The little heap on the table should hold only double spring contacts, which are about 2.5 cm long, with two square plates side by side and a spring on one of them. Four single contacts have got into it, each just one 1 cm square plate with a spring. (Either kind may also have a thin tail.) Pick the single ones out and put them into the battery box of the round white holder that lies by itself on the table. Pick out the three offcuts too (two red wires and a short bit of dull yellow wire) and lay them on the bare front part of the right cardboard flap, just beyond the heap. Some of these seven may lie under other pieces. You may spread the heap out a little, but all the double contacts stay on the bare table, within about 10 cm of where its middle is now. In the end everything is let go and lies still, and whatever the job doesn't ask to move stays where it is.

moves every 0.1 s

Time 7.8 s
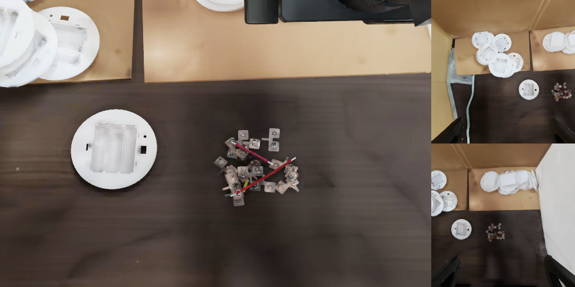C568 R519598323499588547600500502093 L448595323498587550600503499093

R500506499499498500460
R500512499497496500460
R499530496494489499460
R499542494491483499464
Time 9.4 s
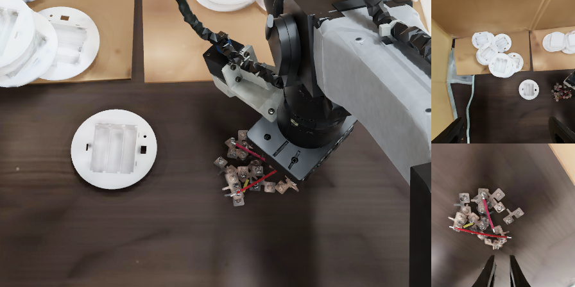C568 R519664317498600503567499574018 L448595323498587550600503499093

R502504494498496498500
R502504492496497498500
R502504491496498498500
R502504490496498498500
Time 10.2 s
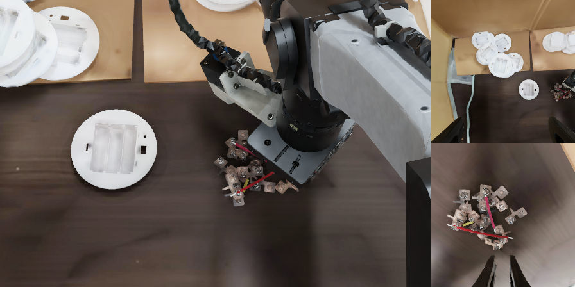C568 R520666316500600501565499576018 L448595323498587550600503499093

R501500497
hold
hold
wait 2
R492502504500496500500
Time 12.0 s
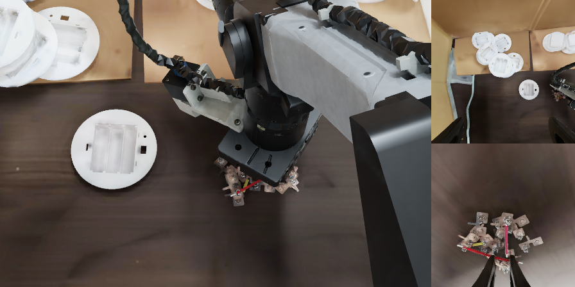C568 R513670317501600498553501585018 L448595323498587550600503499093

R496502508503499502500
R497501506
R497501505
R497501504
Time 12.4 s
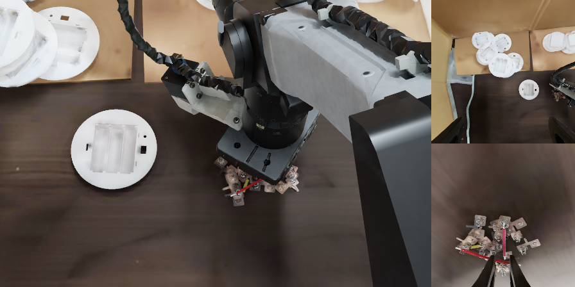C568 R513670318501600499553501585018 L448595323498587550600503499093

R497501504
R498501504
R498501503
R498501501
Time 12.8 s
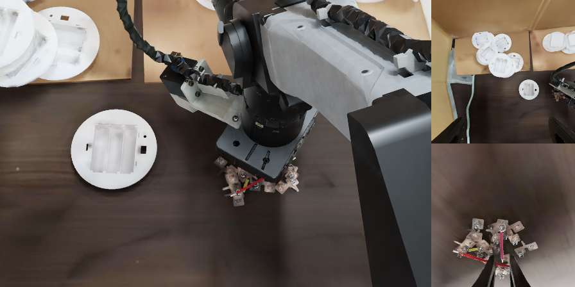C568 R512670318501600500552500585018 L448595323498587550600503499093

hold
hold
hold
hold
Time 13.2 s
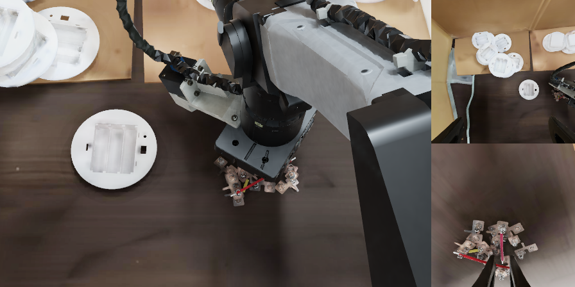C568 R512671319500600500552500585018 L448595323498587550600503499093

hold
R501503499
R501505500
R500507500
R500505501
R500503501
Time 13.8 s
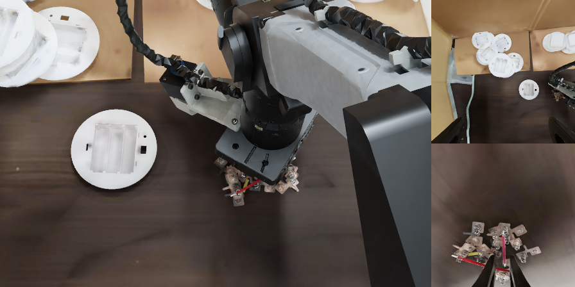C568 R512672318500600499552501585018 L448595323498587550600503499093

R500502501
R500502501
R500502501
R500502501
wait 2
R500502500500500499483
R500503499500500499483
R501500500500500499495
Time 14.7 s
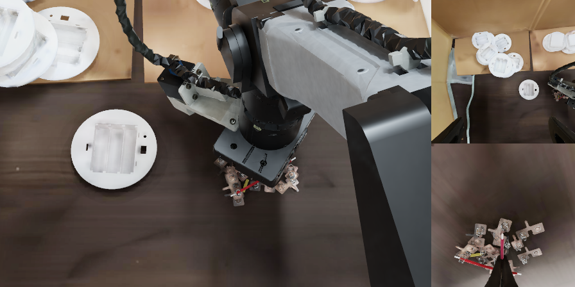C568 R511672318499600500552501585002 L448595323498587550600503499093

R502496500
R502486500
R502476501
R502476501
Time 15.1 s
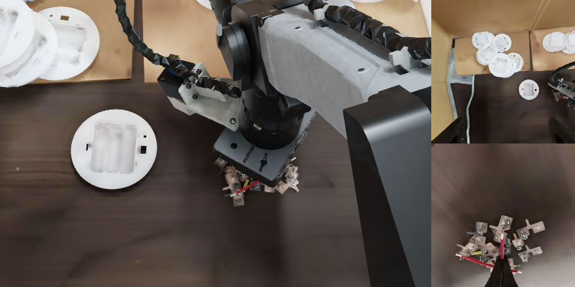C568 R511671318499600498552502585002 L448595323498587550600503499093

R502478502
R502482501
R502483501
R501483503
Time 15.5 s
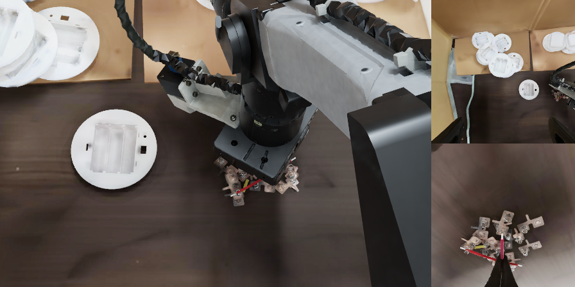C568 R511669318499600498552502585002 L448595323498587550600503499093

R501486504
R501492503
R502498500
hold
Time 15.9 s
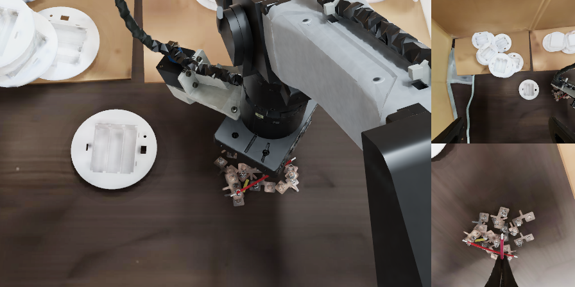C568 R512666318500600500552501585002 L448595323498587550600503499093

hold
hold
hold
R504500512500498500500
R509499524500495500500
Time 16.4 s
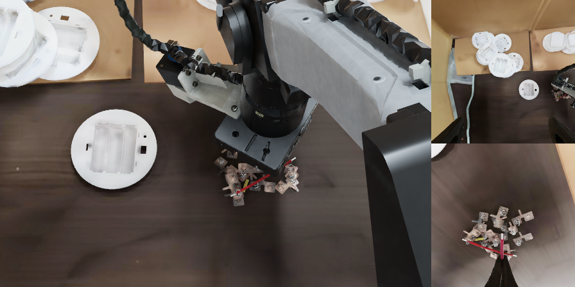C568 R512665320500600500551500586002 L448595323498587550600503499093

R519500549500488500500
R530504566498482499500
R534511570497478499500
R533516564497476499500
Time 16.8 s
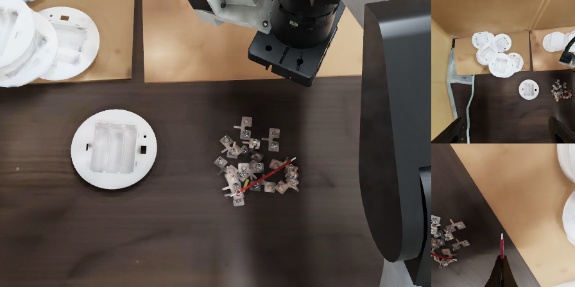C568 R520664344499600504541497591002 L448595323498587550600503499093

R521522536496480499500
R512525514495485499500
R504524498494490499500
R501520497496494500500
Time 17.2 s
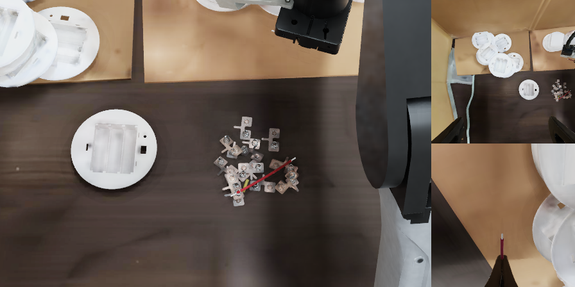C568 R525668351500600502529498596002 L448595323498587550600503499093

R500516498497497500514
R500513499498498500511
R500513498498498500507
R500513498
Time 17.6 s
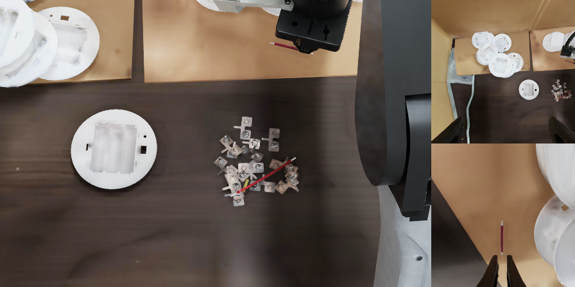C568 R525669352500600502528498596012 L448595323498587550600503499093

R500513498
R500513497
R500512497
R500509497
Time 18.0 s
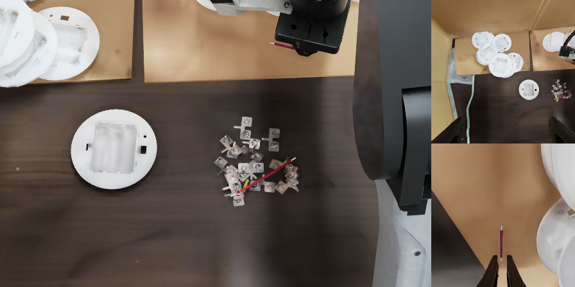C568 R525671352500600501527499596012 L448595323498587550600503499093

R500505497
R500502498
hold
hold
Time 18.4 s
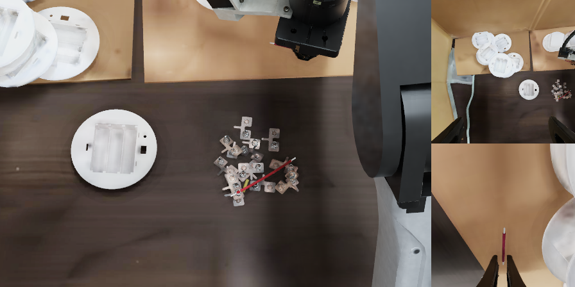C568 R525672351500600500526500596012 L448595323498587550600503499093

hold
R500493499
R500487499
R500481499
R499475500
R498475494501494501500
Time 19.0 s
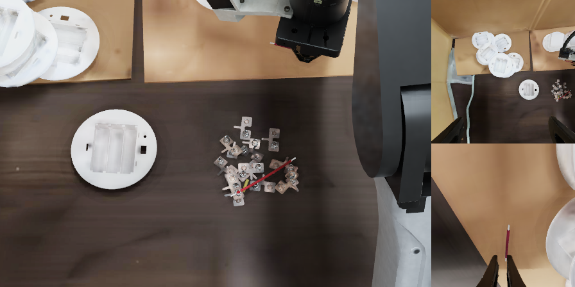C568 R525671350500600498526502597012 L448595323498587550600503499093

R496478486502488501500
R493482462502472501500
R489485444502458501500
R485487436504448502500
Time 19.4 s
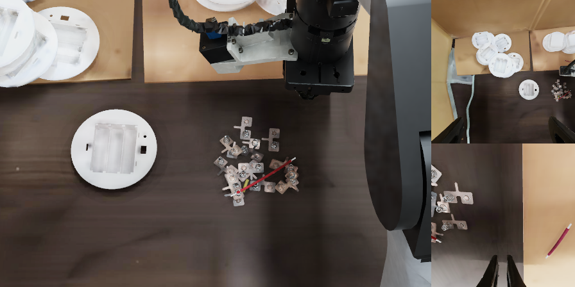C568 R524669335501600494500506600012 L448595323498587550600503499093

R484488441506443503500
R487491458506452503500
R490493473506461503500
R493494492506476502500
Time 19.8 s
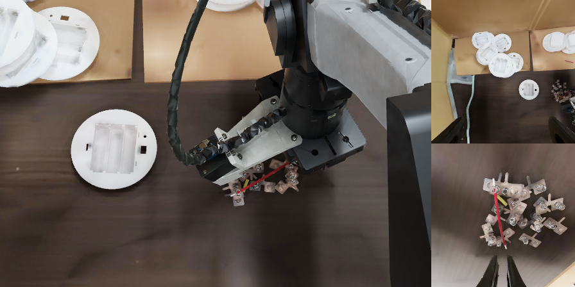C568 R521669319501600496456504590012 L448595323498587550600503499093

R496494499505486502500
R496492505504493501500
R497492504504497501500
R497492503503498501500
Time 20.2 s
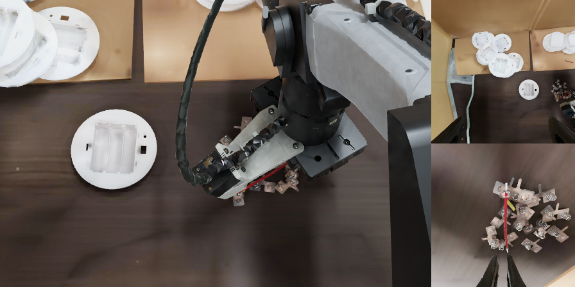C568 R521669318500600497449503586012 L448595323498587550600503499093

R498492503503499501500
R498493502
R498495501
R499497500
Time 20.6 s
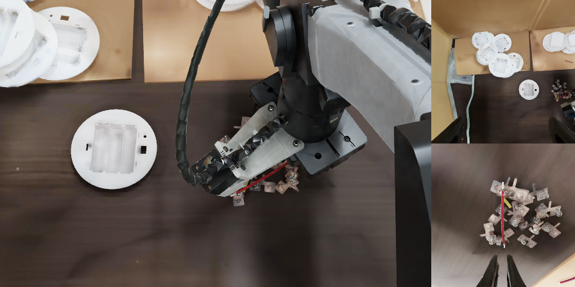C568 R520667319500600500448500585012 L448595323498587550600503499093

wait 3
R499504502
R499507504
R499510505
R499512505
R499515503
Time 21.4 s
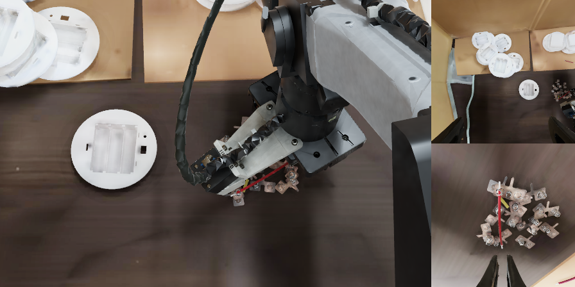C568 R520668320500600501448499585012 L448595323498587550600503499093

R500516502
R500515501
R500516498
R501515498
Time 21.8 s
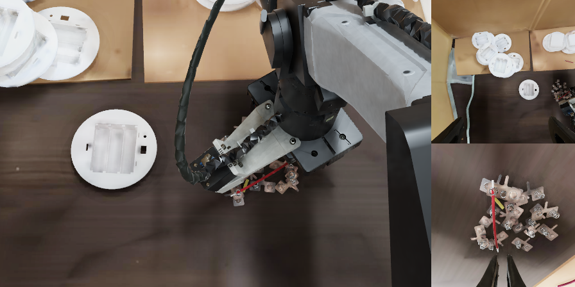C568 R520669321499600502448498585012 L448595323498587550600503499093

R501513497
R501512497
R501511497
R501511497
